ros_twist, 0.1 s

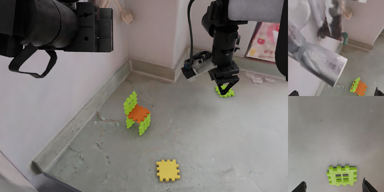R 440 -166 52, 2 -12 -99, 98 17 0, 69. L 274 170 314, 84 -1 -55, -2 -100 -1, 92. Camera -67 40 494, 71 4 -70, 4 -100 -2

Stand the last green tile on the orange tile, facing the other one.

right_twist: {linear: {x: 0.032, y: -0.040, z: -0.032}, angular: {x: -0.29, y: -0.11, z: 0.16}}
right_gripper: {position: 0.070}
left_twist: {linear: {x: 0.000, y: 0.000, z: 0.000}, angular: {x: 0.00, y: 0.00, z: 0.00}}
left_gripper: {position: 0.092}
